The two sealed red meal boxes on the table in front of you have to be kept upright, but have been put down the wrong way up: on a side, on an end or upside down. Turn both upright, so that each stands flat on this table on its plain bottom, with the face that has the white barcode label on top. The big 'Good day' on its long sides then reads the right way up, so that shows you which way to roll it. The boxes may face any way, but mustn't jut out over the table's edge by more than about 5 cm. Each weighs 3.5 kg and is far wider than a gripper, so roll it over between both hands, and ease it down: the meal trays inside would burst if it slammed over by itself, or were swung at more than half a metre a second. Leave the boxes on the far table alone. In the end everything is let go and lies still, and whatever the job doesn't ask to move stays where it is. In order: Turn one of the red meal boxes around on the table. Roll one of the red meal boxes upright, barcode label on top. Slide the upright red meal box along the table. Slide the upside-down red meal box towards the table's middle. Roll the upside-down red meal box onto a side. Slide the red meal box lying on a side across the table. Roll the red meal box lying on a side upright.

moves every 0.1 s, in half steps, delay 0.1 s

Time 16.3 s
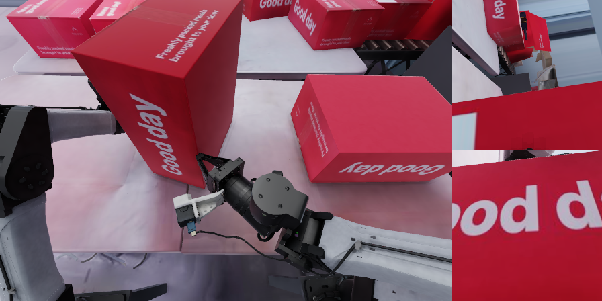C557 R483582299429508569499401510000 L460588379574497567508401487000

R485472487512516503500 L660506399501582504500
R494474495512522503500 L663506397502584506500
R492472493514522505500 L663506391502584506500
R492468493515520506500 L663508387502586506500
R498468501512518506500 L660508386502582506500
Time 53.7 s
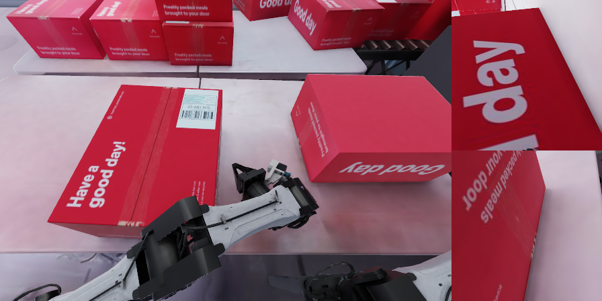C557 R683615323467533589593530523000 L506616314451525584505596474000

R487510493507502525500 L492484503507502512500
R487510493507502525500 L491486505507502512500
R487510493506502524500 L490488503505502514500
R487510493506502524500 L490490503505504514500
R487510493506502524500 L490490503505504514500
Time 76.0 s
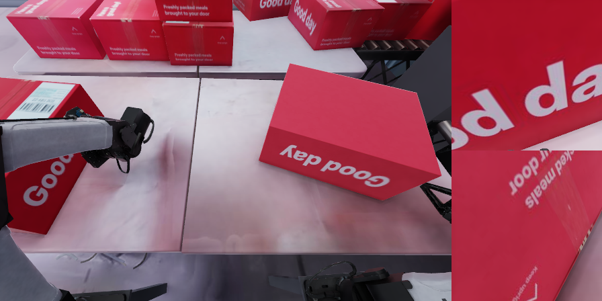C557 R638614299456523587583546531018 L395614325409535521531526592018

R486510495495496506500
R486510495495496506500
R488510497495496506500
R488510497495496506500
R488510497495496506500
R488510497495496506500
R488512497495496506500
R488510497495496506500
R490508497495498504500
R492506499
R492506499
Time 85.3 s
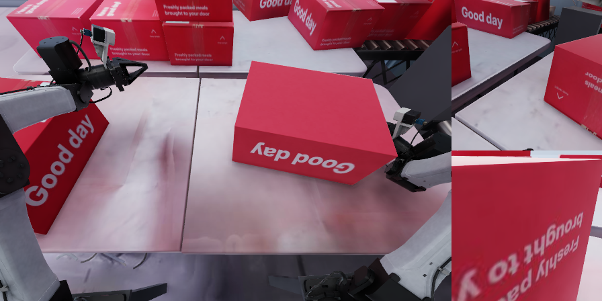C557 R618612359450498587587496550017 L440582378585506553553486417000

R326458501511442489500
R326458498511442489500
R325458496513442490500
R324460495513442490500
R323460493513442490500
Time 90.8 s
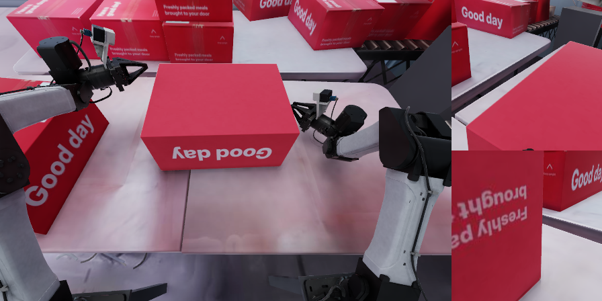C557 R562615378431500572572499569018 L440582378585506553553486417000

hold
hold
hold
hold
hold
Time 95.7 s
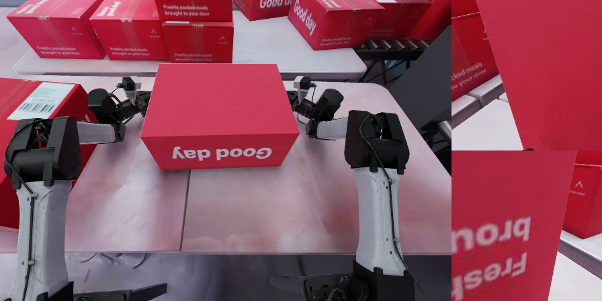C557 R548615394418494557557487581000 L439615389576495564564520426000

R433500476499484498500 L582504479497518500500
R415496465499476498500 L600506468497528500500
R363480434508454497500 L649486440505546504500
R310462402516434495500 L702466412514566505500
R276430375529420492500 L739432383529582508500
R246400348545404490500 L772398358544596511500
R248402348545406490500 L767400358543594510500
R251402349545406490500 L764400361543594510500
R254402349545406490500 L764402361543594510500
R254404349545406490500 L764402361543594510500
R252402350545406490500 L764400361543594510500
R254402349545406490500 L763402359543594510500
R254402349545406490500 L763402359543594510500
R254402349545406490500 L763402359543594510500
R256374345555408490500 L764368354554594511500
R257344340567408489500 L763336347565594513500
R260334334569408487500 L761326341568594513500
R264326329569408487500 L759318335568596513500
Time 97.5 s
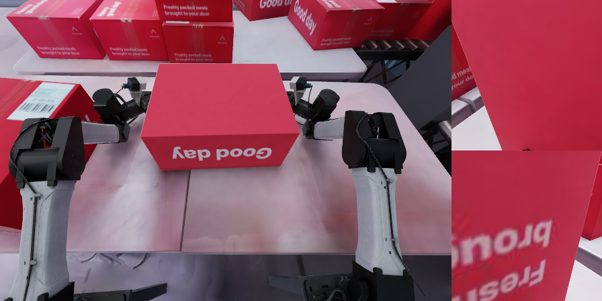C557 R546616394418494557557487581000 L443615388577495563563521425000

R267312321570406486500 L756304327567596514500
R271300316573406486500 L754292321567596514500
R278284308576406487500 L746278312567598514500
R286272302577406486500 L740266307569598514500
R297264293580408486500 L729260299569596514500
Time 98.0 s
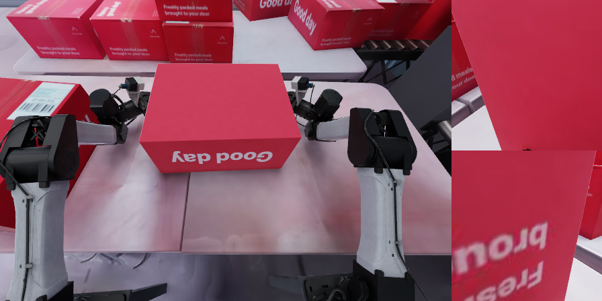C557 R546612390419495558558489581000 L443612384577495563563520425000

R307264287579410484500 L717262294569596517500
R320274280578412483500 L705272285566594517500
R332288276573416484500 L693286282563592517500
R342306273571420483500 L680304275559588517500
R353324272565422483500 L667324274553586520500
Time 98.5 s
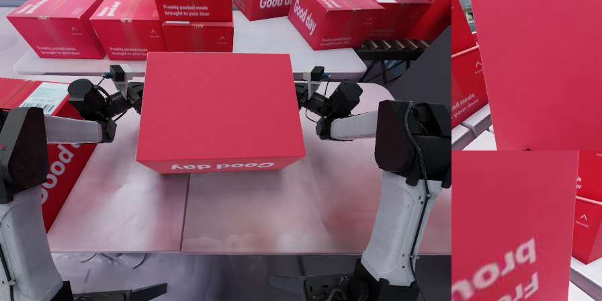C557 R547593379419491558559482579000 L444594374577491563563524426000

R363346272559426482500 L654346274546582520500
R375366273551430481500 L642368276540580519500
R384386276545434480500 L632390279535576519500
R392406280538438481500 L622410282529572518500
R400426284534440481500 L614430288521566517500
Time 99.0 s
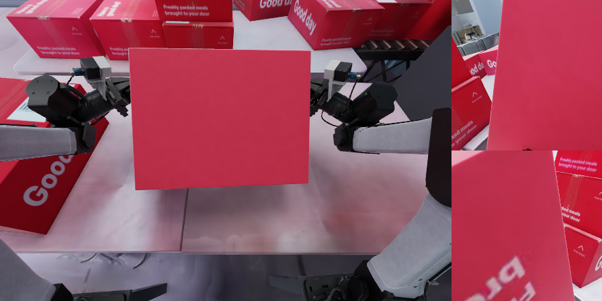C557 R548576359420485559560473575000 L445576354579487560560531427000

R408442290528444481500 L604446295515562516500
R413456299525446480500 L596460304512558516500
R418468306522448480500 L589472312511556514500
R422478318521448481500 L583482327511552514500
R425486328520450480500 L578490336509550515500
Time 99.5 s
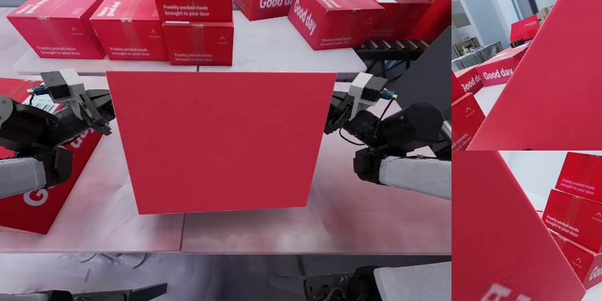C557 R549567336422482560563467570000 L446567330580485558559537428000

R425490345520450480500 L574494357507548515500
R428494358517452479500 L571498369505546514500
R427496377515452481500 L568500389505544514500
R429498388515452481500 L567500400505542514500
R427498402514450482500 L565500417504542512500
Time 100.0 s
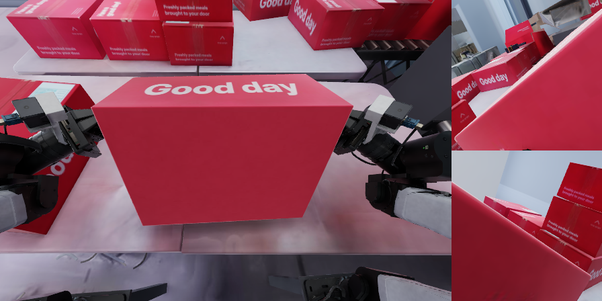C557 R550565322423481561563462568000 L447565316581484556557540428000

R427498412512450480500 L565500427504542512500
R426498418511450481500 L564500433503542510500
R426498418511450481500 L564500433503542510500
R426498418511450481500 L564500433503542510500
R427498420511450481500 L564500433503542510500
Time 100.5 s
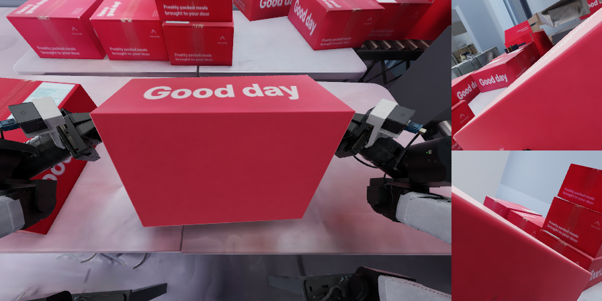C557 R550565321423481561563461567000 L447565315581484556557541429000

R427498420512450483500 L564500433503542510500
R427498420512450483500 L565500434503542510500
R427500410511450481500 L564502425503542510500
R428502401511450481500 L563502418501540512500
R431504384511450481500 L562504404503540510500
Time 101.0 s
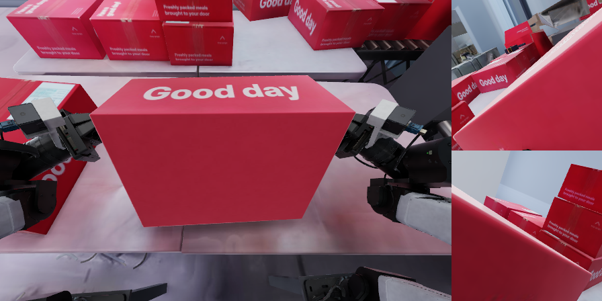C557 R550565320423481561563461567000 L447565314581484556557541429000

R433506375509450483500 L560504395504538512500
R435508368509452483500 L559506391507538512500
R437510367508452481500 L557506390510538513500
R437510369508454481500 L555504394511536514500
R439508373508454481500 L553502398513536513500
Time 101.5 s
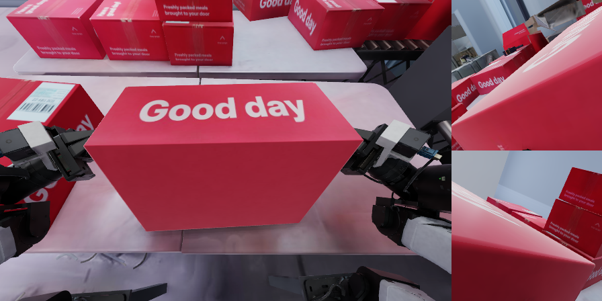C557 R550566310424480562564460566000 L448566304582484555556544430000

R440508380510454480500 L550502405513534513500
R441508384511454479500 L549500409514532512500
R440506390514456476500 L546498416514532512500
R441506394517456477500 L546496422514532512500
R441504401517456477500 L545492427514530512500
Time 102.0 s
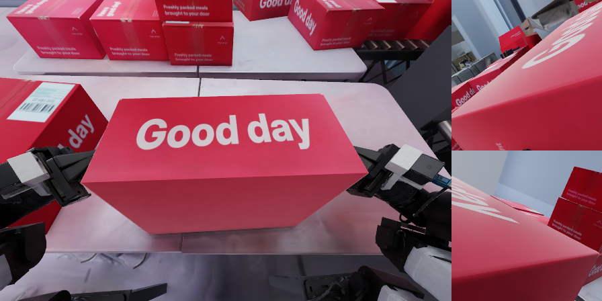C557 R551568301424480563564461566000 L449568295583483554554548431000

R440502407519456475500 L544490433514530512500
R438506407516454472500 L546496432510534513500
R435512406515452471500 L550500431509538515500
R435516409512450470500 L550504428507540515500
R433522407512448470500 L552510424505542516500
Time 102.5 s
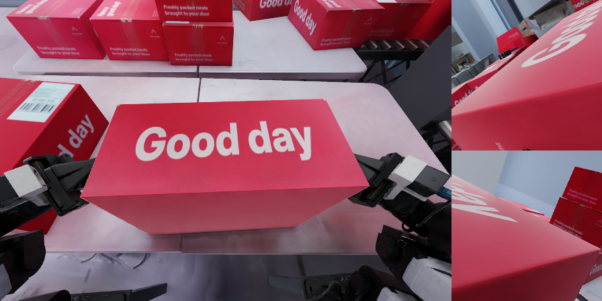C557 R551569298425480563565461566000 L449569292583484553553549431000

R433522407514448469500 L552510424505542516500
R432522409514448469500 L554510426505542516500
R433522410514448469500 L554510426508542517500
R433522410512448470500 L552510427508542517500
R433522410512448470500 L553512428508544517500
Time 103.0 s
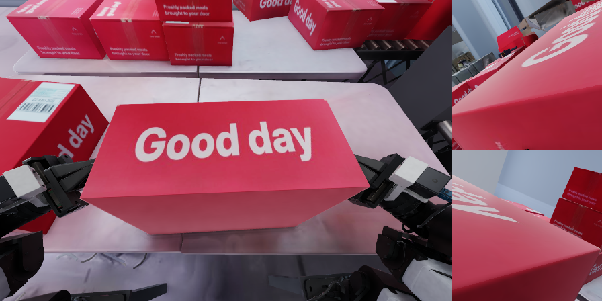C557 R551569297425480563565461565000 L449569291583484553554548431000

R433522410512448470500 L553510428508542517500
R434522412513448467500 L552510427508542517500
R433522410513448467500 L552510427508542517500
R434522412514448469500 L552510427508542517500
R433522413514448469500 L552510427508542517500
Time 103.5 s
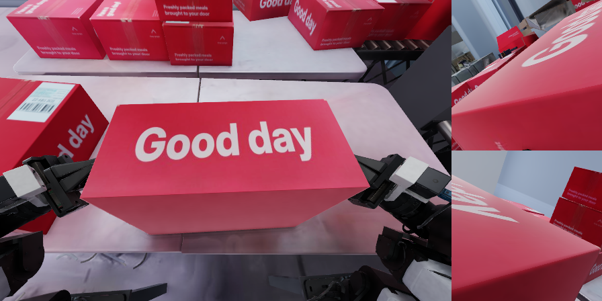C557 R551569297425480563565461565000 L449569291583484553554548431000

R433522413514446469500 L553510428508542517500
R433522413513448467500 L554510426508544517500
R433522413513448467500 L552510427508544517500
R433522413511448469500 L552510427508544517500
R433522413512446470500 L553510428508544517500
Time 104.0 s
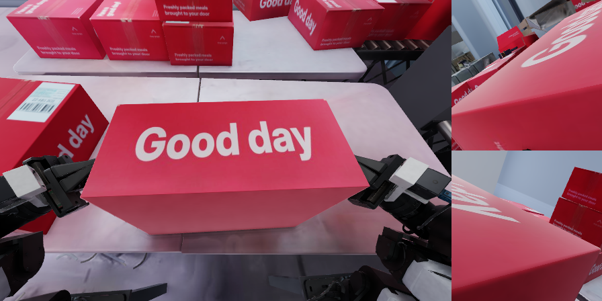C557 R551569297425480563565461565000 L449569291583484553554548431000

R433522413512446470500 L553510428509542518500
R433522413512446470500 L553510428509542518500
R433522413511448469500 L553510428509542518500
R433522413511448469500 L553510428508542517500
R433522413511448469500 L553510428508544517500
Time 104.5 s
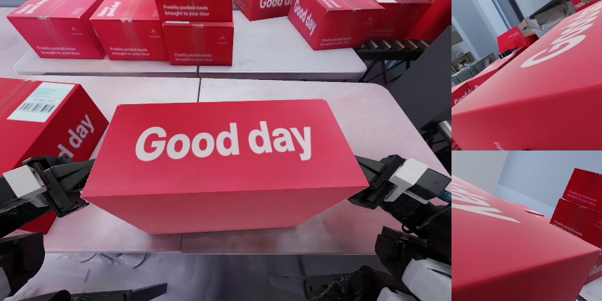C557 R551569297425480563565461565000 L449569291583484553554548431000

R434522415511448469500 L553510428508544517500
R434522415513448467500 L553510428508542517500
R434522415513448467500 L553510428508542517500
R434522415513448467500 L553510428508542517500
R440522433504454476500 L547516440502540516500
R449522451495458484500 L541522455498536514500
R458514462496466488500 L535514467500530510500
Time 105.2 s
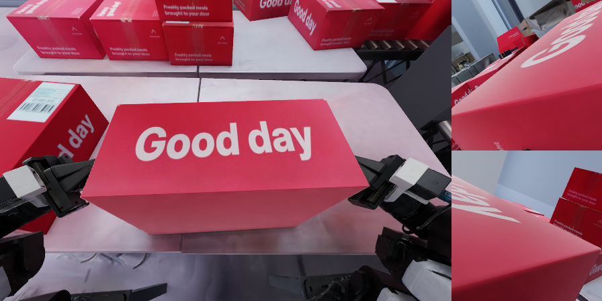C557 R551569297425480563565461565000 L449569291583483553554548431000

R464506473498472491500 L527506479501522507500
R475500484496480495500 L520502487498516504500
R485496494497488500500 L512500499493508501500
R499492498502496499500 L499498506496502501500
R514488505506504498500 L487496510501496502500
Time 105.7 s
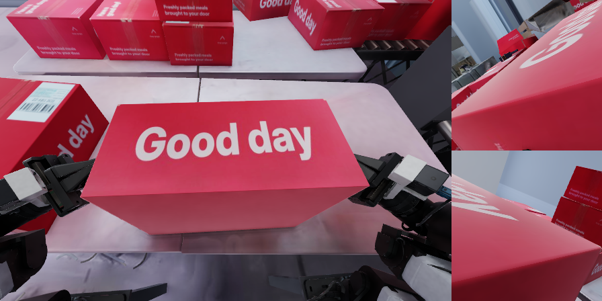C557 R551570298424481562564462567000 L449569292584483552553551432000

R535506516502508496500 L469508516502494506500
R552524528497510492500 L456516519506492511500
R542524521490508497500 L463516514499494506500
R521512507488504504500 L478510502493496501500
R510512500475504514500 L484518502471494489500
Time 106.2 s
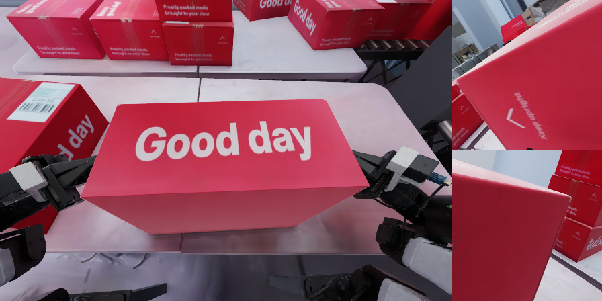C557 R559577304428487568568469566000 L442575295581487557555550433000

R515532509457508526500 L476534508449488476500
R521554517437512536500 L473556518429484467500
R527566522429516542500 L474572525417482461500
R530574525423522544500 L475580532410480459500
R531574527422524543500 L476580534408478460500
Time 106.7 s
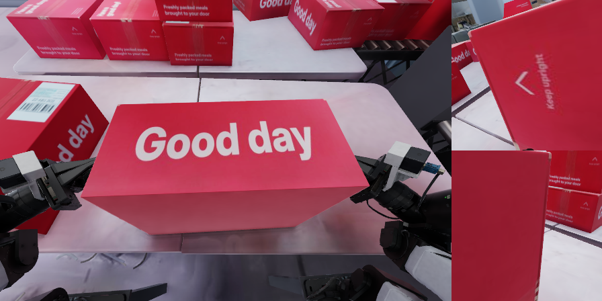C557 R561584305431496572572498569000 L438581297577495564563522426000

R527572522419524540500 L480574533409476464500
R523572517418524538500 L483566531410476469500
R516572511416522535500 L490562520411476473500
R511574501413520532500 L499564511409478474500
R502570493412516530500 L504564499406480477500
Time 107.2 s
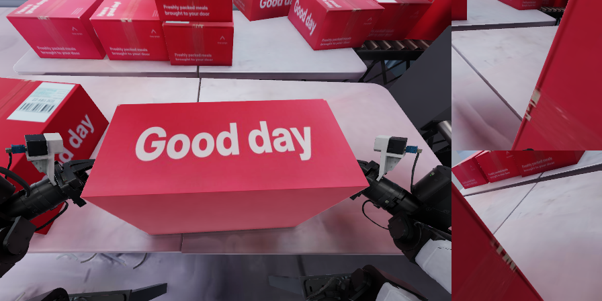C557 R566597310440519578576544548000 L434594304568517571572471437000

R496566485410514527500 L507560489404480478500
R486558475408510525500 L511558479403482479500
R483550468409506523500 L515556468403484479500
R477540460408500518500 L521552456402486482500
R473532452407496514500 L524546449404488484500
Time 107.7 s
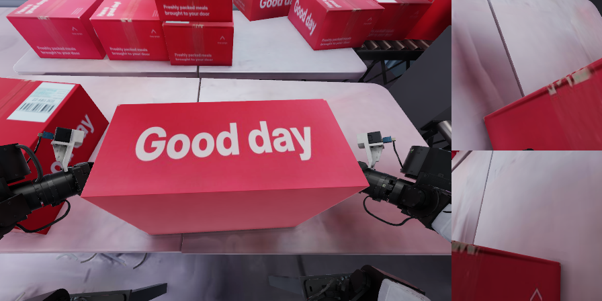C557 R566608310439549562569572511000 L435604304566546560571436471000

R467522445409486507500 L530538441403490486500
R465516436411478503500 L532532437402490488500
R464510431422468500500 L533526434409494490500
R466504430430464498500 L533520434414496491500
R473498435448468498500 L526512442432496494500
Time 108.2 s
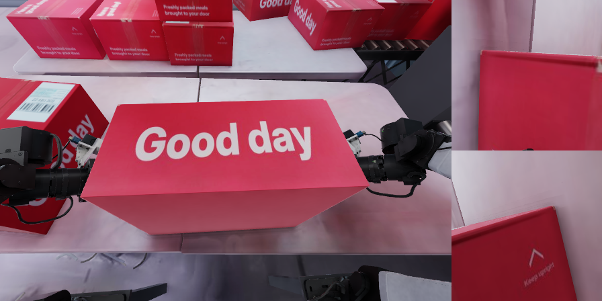C557 R561612306432570523567572480000 L440610298568566532566426512000

R480492442463474498500 L522502450449498496500
R489488453479482499500 L515494461468498497500
R491488466487488500500 L511492471479500499500
R494488476493492501500 L508490478484500499500
R494488482494496499500 L507490482490500500500
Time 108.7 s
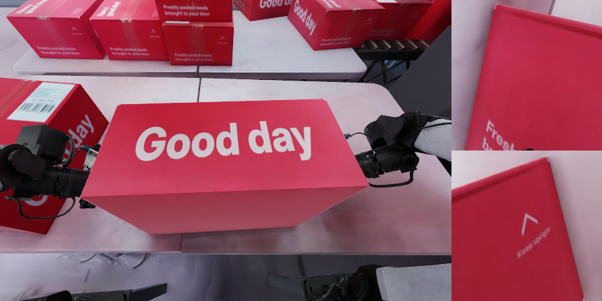C557 R559613300431573502570567476000 L442613293569570518564429530000

R493488485 L508488484493500501500
R495488486 L508488484493502501500
R495488486 L508488484493502501500
R495488486 L509488485493502501500
R495488486 L507488487494502499500
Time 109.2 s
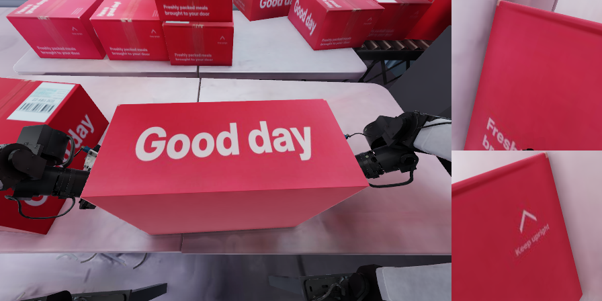C557 R559613300432573501571567476000 L442613293569570517564430531000

R495488486 L507488487494502499500
R495488486 L507488487494502499500
R494488489 L507488487494502499500
R497488492 L507488487494502499500
R498490497 L507488487494502499500
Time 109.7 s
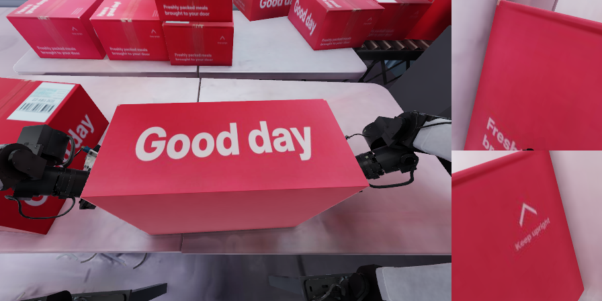C557 R558613298431573499570566475000 L442613292569570516564430531000

R500490500 L506488488
R500490500 L505490491
R500490500 L504492495
R500490500 L502494496
R500492503 L502494499
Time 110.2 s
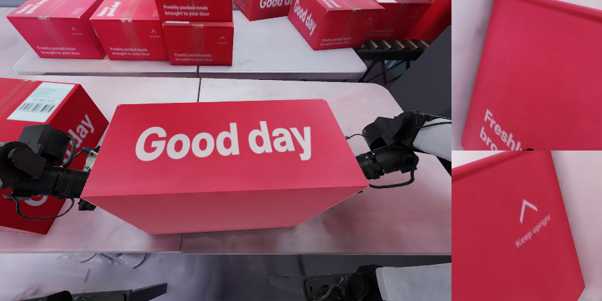C557 R558613298431572498570566474000 L443612291570570514564430533000

R500492503 L502494499
R500492503 L502494499
R500494500 L502494499
R500494500 L502494499
R500494500 L502494499
R500496500 L502494499
R500496500 L500494500
L500496500
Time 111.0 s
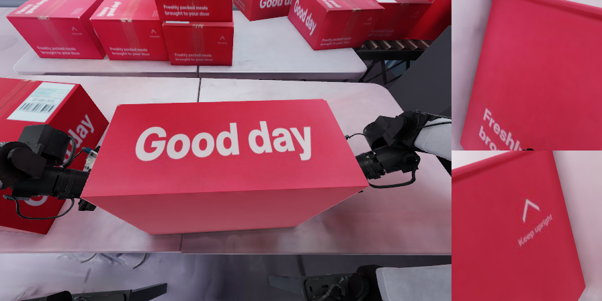C557 R558612298431573499571566475000 L443612291570570514564430533000

hold
hold
hold
hold
hold
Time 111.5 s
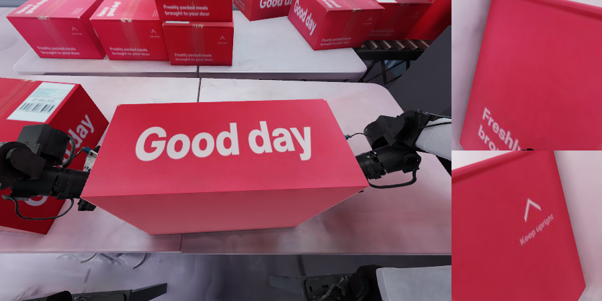C557 R558612298431573499571566476000 L443611291570570514564430533000

hold
R488500501506494501500 L511498501505504504500
R477500500508490501500 L521498501511510504500
R472500499511488501500 L525500503514512505500
R474502502514488502500 L521504507515510503500
R472500499511492507500 L524502504512510496500
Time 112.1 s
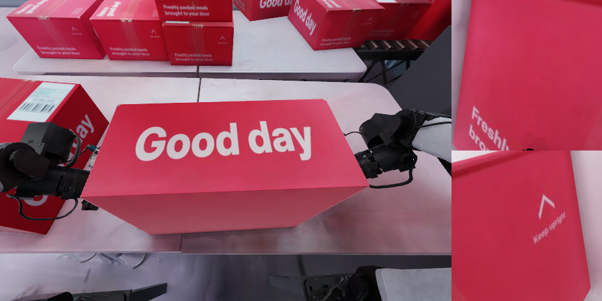C557 R555611298432573498572567481000 L447610290569571513566430526000

R468496497507494512500 L528498501510510490500
R454480500508496527500 L543478500511514479500
R442464507508498539500 L555460503516516465500
R439448519516498546500 L567434514528520455500
R426428532524498557500 L579408527541526445500
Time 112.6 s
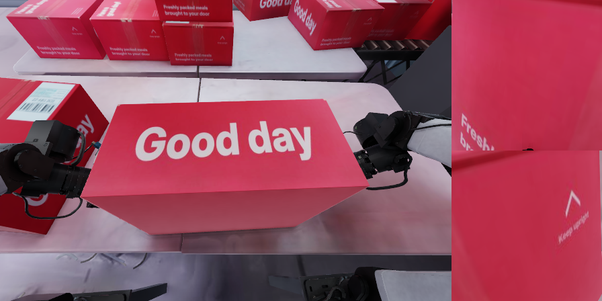C557 R551610297430572497571569486000 L449610291570570513567429521000

R427426546530498558500 L579404540543526444500
R427422559534498560500 L578400551547526443500
R427420569534498560500 L580400564546526442500
R426420580537496560500 L582402576543526438500
R425420586537496560500 L582402586542526437500
R424426584534494560500 L583402585544526436500
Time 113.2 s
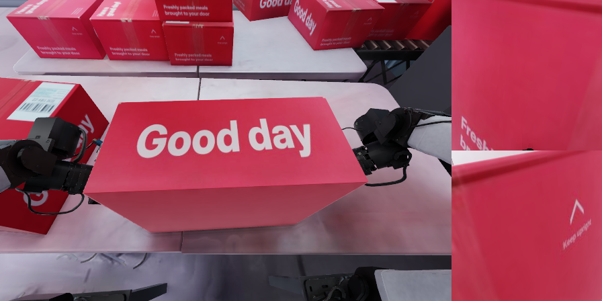C557 R551609301430572500571570490000 L449609294570570514567429521000

R423428580534494560500 L584402582544526436500
R422428578531492560500 L585402581544528436500
R420430580533492558500 L587402582544528436500
R420430580533490558500 L588404581544528436500
R418432577533488558500 L589404575545530437500
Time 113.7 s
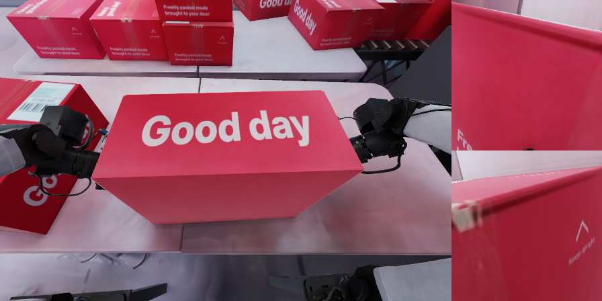C557 R552608310429571505570571494000 L449609303573567514564426521000

R416432575533488558500 L590404574543530438500
R415432573533486558500 L591404571543530438500
R414432572534486557500 L592406570545532440500
R412434573534484557500 L594406566545532440500
R413434570534484557500 L596408565545534440500
